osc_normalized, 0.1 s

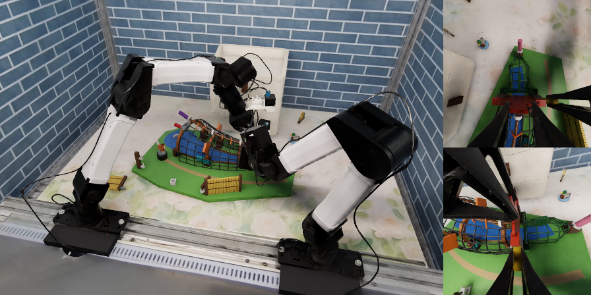R 273 -103 98, 83 24 -51, 16 -97 -19, 11. L 343 -88 142, 7 -49 -87, -99 -16 2, 35. Camera -467 -153 704, 77 15 -62, 20 -98 0

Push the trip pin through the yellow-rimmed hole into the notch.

[0.000, 0.000, 0.000, 0.000, 0.000, 0.000, 1.00, 0.000, 0.000, 0.000, 0.000, 0.000, 0.000, 0.24]
